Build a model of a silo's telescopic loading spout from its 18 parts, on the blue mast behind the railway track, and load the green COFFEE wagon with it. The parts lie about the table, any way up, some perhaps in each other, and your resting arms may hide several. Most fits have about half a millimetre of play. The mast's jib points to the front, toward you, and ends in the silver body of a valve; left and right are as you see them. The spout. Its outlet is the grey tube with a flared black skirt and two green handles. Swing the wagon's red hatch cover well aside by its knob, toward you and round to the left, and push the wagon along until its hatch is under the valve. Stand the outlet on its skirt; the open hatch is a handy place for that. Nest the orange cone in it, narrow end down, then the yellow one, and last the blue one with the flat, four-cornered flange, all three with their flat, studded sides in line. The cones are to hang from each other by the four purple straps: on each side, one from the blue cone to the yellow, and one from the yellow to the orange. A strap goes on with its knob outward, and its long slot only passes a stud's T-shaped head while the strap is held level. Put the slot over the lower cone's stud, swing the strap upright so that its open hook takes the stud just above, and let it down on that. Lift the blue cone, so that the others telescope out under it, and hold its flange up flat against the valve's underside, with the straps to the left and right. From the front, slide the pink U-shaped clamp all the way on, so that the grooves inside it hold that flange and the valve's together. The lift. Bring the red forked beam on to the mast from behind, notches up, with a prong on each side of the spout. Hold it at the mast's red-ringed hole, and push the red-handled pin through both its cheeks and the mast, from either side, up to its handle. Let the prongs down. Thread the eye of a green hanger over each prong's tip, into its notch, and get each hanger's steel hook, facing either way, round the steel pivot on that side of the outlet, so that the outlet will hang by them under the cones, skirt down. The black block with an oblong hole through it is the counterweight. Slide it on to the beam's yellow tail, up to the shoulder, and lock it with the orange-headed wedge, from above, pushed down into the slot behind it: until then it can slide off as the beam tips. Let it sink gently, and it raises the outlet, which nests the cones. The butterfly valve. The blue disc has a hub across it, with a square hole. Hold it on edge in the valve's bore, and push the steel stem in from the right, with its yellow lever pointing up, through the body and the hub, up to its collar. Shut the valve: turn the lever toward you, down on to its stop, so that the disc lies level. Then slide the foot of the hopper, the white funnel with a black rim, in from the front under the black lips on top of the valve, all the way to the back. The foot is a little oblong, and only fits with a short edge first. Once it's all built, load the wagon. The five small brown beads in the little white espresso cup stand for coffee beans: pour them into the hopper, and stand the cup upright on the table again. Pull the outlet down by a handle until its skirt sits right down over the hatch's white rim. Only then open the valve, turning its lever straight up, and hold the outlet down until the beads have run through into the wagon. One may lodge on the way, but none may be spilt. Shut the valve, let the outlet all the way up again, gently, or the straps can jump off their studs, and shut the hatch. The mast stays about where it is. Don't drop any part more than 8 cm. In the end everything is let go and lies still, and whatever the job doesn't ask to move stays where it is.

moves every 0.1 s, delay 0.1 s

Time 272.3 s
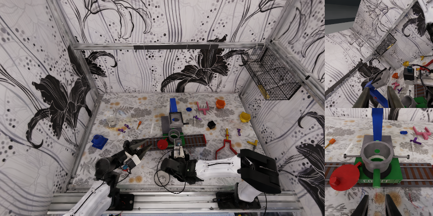C551 R518698346492549587600500509026 L486646331587470539548570447027

R514501506501504498500
R528502512502507496500
R541504517503510495500
R538507515502509494500
R540509513502509493500
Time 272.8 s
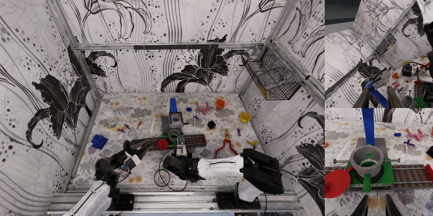C551 R524698349498547588600498503026 L486646331587470539548570447027

R541509513502509493500
R549510514503511492500
R540508512502509493500
R538506510502509493505
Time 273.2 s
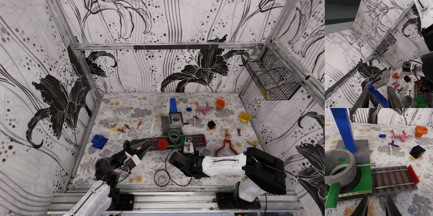C551 R536699353510545589599493493026 L486646331587470539548570447027

R540506509502509493505
R549507509502511492500
R541507506502509493500
R540506504501509493500
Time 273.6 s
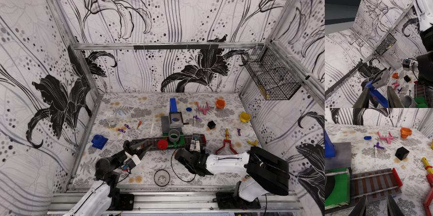C551 R547700356521542588598489482030 L486646331587470539548570447027

R542505504501510493500
R550506504501512492500
R541506503501509493500
R540506500501509493500
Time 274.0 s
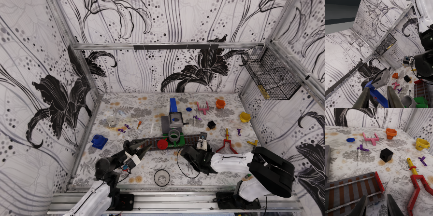C551 R559700358532539586595485471030 L486646331587470539548570447027

R542505499501510493500
R549504499501512493500
R540504498500509494500
R539504496500509494507
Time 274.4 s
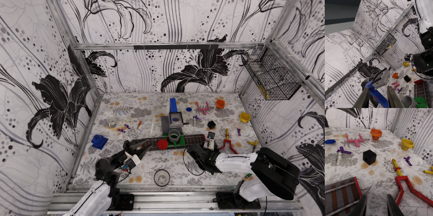C551 R572700359544536583590482460030 L486646331587470539548570447027

R541503496500511494507
R549504495500513494500
R539504495500510495500
R537502494500510496500
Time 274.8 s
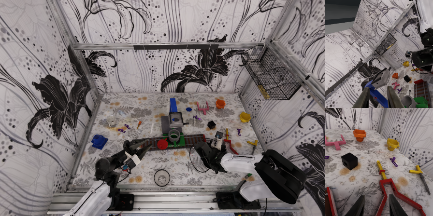C551 R584700358555533577584480449036 L486646331587470539548570447027

R539499495501511497500
R548498494501514497500
R537500493500511497500
R533496497502510498509
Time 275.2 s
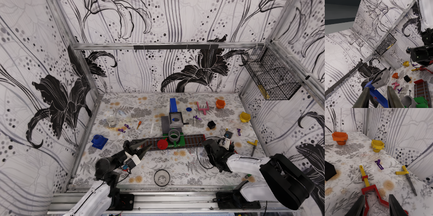C551 R596698357565530570576481438036 L486646331587470539548570447027

R534492500504509500509
R543489501506512502505
R543476510510509504505
R538466521514505505505
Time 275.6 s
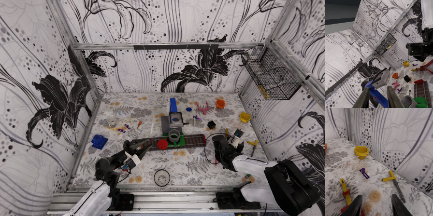C551 R608693357575526561566486426046 L486646331587470539548570447027

R530454530517499504507
R521444538520493502505
R510435544523487498507
R505432545523484495505
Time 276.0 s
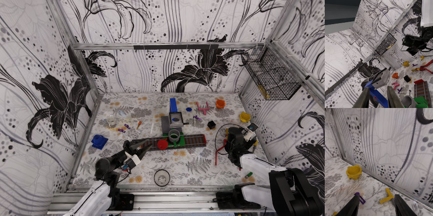C551 R620680364578518559560502420054 L486646331587470539548570447027

R496435546522480492507
R489438547520478490505
R478458548515476489508
R470474547511475489506
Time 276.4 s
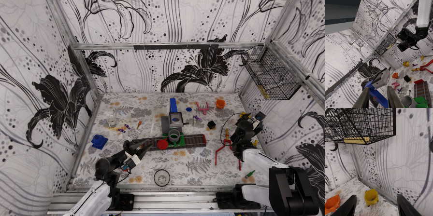C551 R621662376571501571570514430062 L486646331587470539548570447027

R471486540507478490500
R471498534504480492500
R469506532502481495500
R466516532500481496500
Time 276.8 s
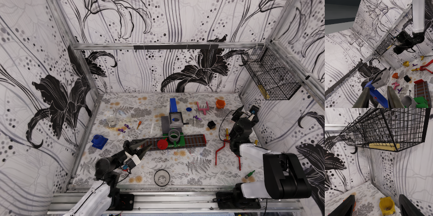C551 R615661387558494581581512443066 L486646331587470539548570447027

R473513525500485497500
R475517522498487498505
R476520521498488498505
R473528524496487499500
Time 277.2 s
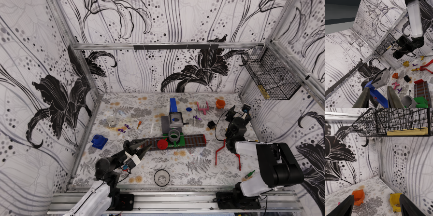C551 R609668393549497587587509452070 L486646331587470539548570447027

R478524519496489499500
R480525518496489500500
R481526519496490500500
R478536522494489501500
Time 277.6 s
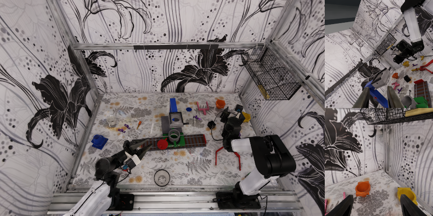C551 R604676398543504590590505457071 L486646331587470539548570447027

R481530517495491501500
R483529517495491502500
R485530520495492502500
R485540524493492502500
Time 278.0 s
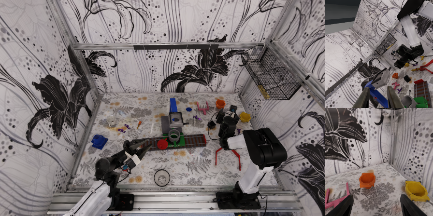C551 R600686403539510592592503461071 L486646331587470539548570447027

R486536517493492502500
R489536519493493502500
R491533523494493502500
R493537529494494502500
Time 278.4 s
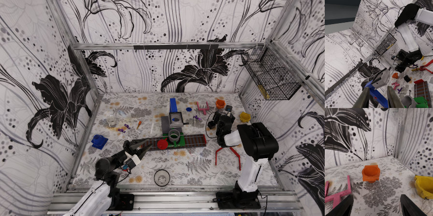C551 R598695409536517592593501464071 L486646331587470539548570447027

R495535521494494502500
R498530518495495501500
R502524517497496501500
R504521519498496501500
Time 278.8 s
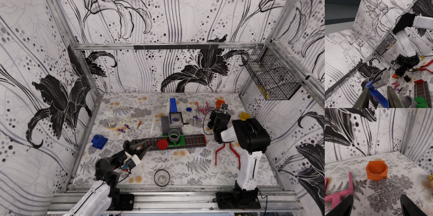C551 R596702416533521592594501466071 L486646331587470539548570447027

R504521516497496501500
R503520512497496501500
R501519510497496501500
R501519509497496501500
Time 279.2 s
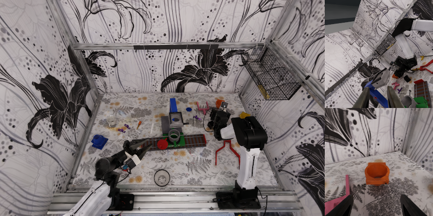C551 R598704421533522592594501466071 L486646331587470539548570447027

R501519508497496500500
R502519508497496500500
R502519508497496500500
R501518506497496500500
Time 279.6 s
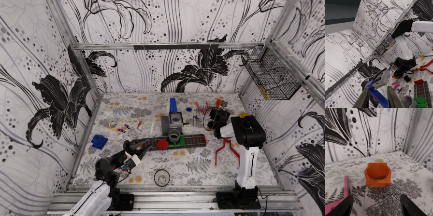C551 R598706424533523592594501466071 L486646331587470539548570447027

R500516503498496500500
R500515501498496500500
R500515500498496500500
R500514500498496500500
R500514500498496500500
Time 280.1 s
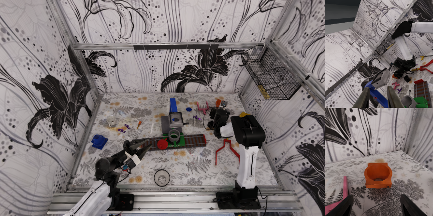C551 R599707425532524592594501467071 L486646331587470539548570447027

R500512500499497500500
R499505500
hold
R499497500
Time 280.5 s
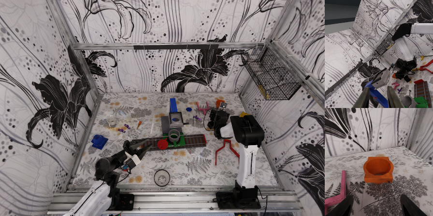C551 R599711425530526592595501469071 L486646331587470539548570447027

hold
hold
hold
R500502498
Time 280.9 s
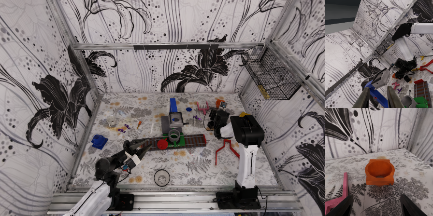C551 R598710425529524593595501470071 L486646331587470539548570447027

R500502498
R501502498
R501502499
hold
hold
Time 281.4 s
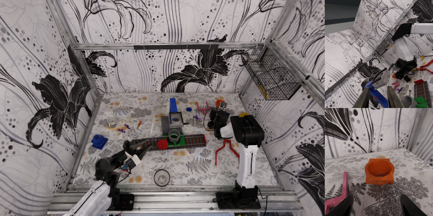C551 R598710425529524593595501470071 L486646331587470539548570447027

hold
R504503507
R507504513
R509505518
R508504519
R503502514
R501502512
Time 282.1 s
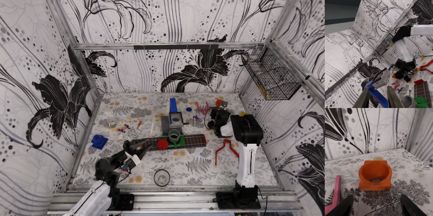C551 R602712429531524592595501468071 L486646331587470539548570447027

R500502512
R501502514
R502503513
R501503513
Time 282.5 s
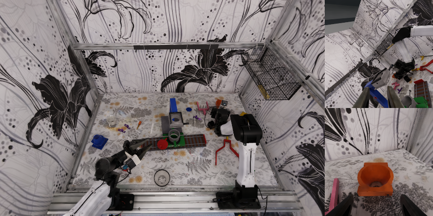C551 R602712431531524592595501468071 L486646331587470539548570447027

R501503512
R500502509
R499501507
R499501505
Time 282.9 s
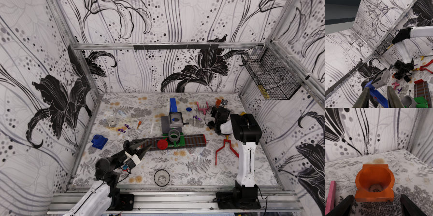C551 R603713433531524592595501468071 L486646331587470539548570447027

R499500505
R499500505
R499500505
R499500505
R499501503
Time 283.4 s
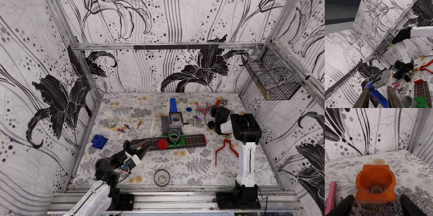C551 R603713434531524592595501468071 L486646331587470539548570447027

hold
hold
hold
hold
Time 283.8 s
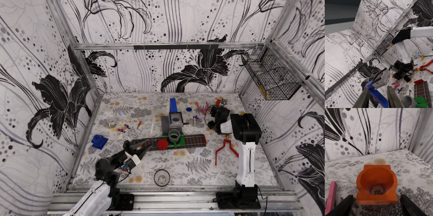C551 R603713434530525592595501469071 L486646331587470539548570447027

hold
R500499500500501500460
R500499500500500500460
R500499500500500500460
R499499500500500500460
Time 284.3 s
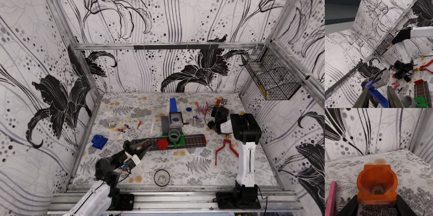C551 R603713435530525592595501469053 L486646331587470539548570447027

R500499500500500500460
hold
R500491500
R500483500
R500469500
R500455499
R500457500
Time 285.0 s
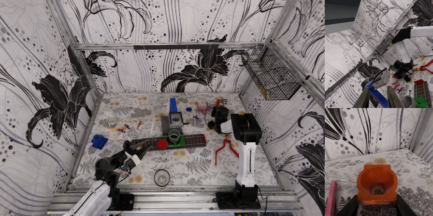C551 R603712434530527591595500469053 L486646331587470539548570447027

R500462501504500500490
R500475501503500500490
R500484500
R500482501503500500490
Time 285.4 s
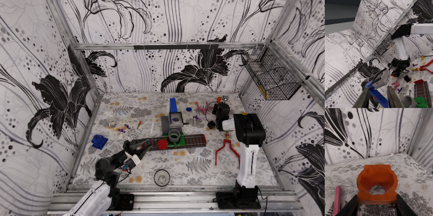C551 R603707434530529591595499469053 L486646331587470539548570447027

R500479501505500500490
R500478502505500500490
R500480502505500500490
R500487501503500500490
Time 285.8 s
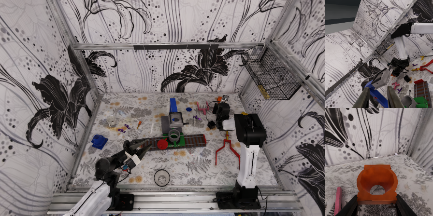C551 R603704434530527591595500469053 L486646331587470539548570447027

R500496500
hold
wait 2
R485487495499493501490
R471472490497487503490
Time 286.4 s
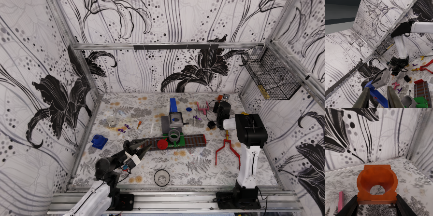C551 R603701435529526592595500469053 L486646331587470539548570447027

R462469482496482504490
R455472479495479504490
R459492480493481503490
R459510477489480502490
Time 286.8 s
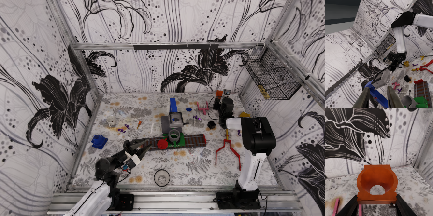C551 R594686431515523596599504483053 L486646331587470539548570447027

R459517474487478502490
R465516476488481501490
R462508475491480501490
R460505472492478500490
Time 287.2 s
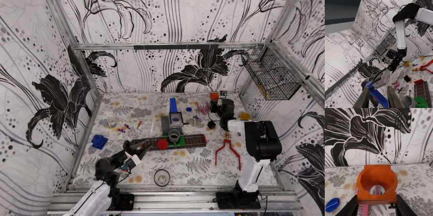C551 R585686425497529596600506501053 L486646331587470539548570447027

R466509475492481500490
R464509473492479499490
R462510470492477499490
R468513473492481499490
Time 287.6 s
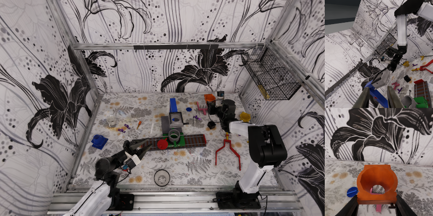C551 R576683419480532593598506519053 L486646331587470539548570447027

R465511471493479498490
R463510469493477498490
R470512473493482498490
R467511471494479498490
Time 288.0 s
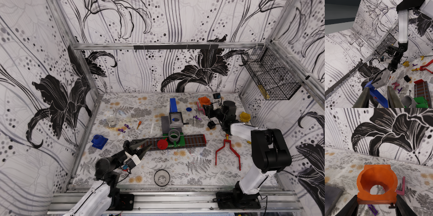C551 R568682412464534587593505537053 L486646331587470539548570447027

R465511468494477498490
R461512462494474497490
R458509459495472497490
R458508458496470498490
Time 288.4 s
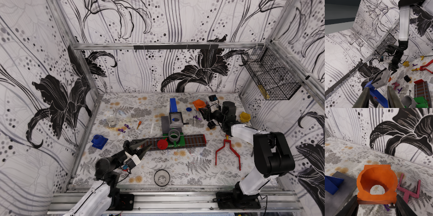C551 R559680405448535578584504555053 L486646331587470539548570447027

R459509458496470498490
R460510458497470499490
R460510457497470499490
R460508456497470500490
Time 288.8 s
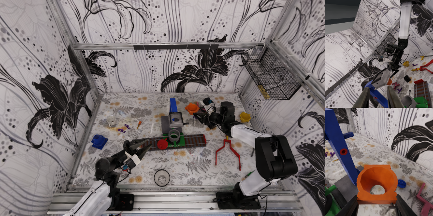C551 R548678396430535562566501575053 L486646331587470539548570447027

R461506455498470501490
R462504455498470502490
R463503456499470503490
R466503458499471504490
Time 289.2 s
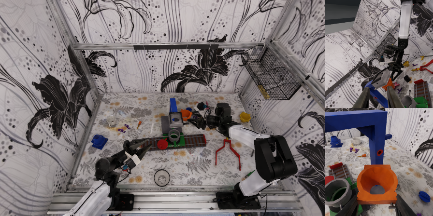C551 R537678385415533542544499590053 L486646331587470539548570447027

R469503461499473504490
R475505468498477504490
R480510473496481503490
R484516478495485503490
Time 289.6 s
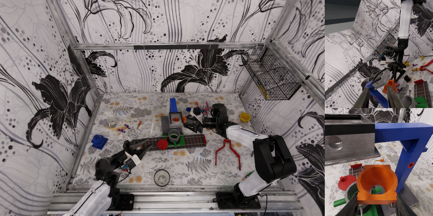C551 R529676376407528523522495597053 L486646331587470539548570447027

R487520481493487502490
R489520483493489501490
R490519484493490501490
R491518484494491501490
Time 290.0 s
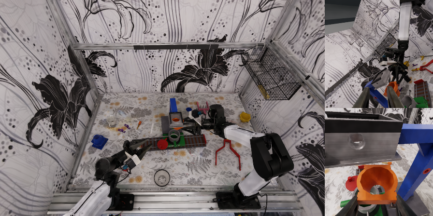C551 R526678372405526514513495599053 L486646331587470539548570447027

R491519484493491501490
R491520484493492501490
R493521485492493501490
R495520487492494500490
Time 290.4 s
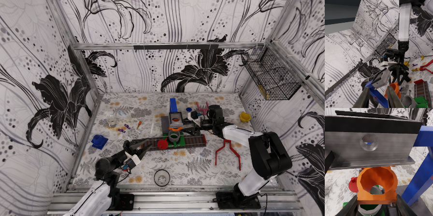C551 R524678371404525509508493599053 L486646331587470539548570447027

R496519489492495500490
R497519490492496499490
R497519490491496499490
R497519490491496499490
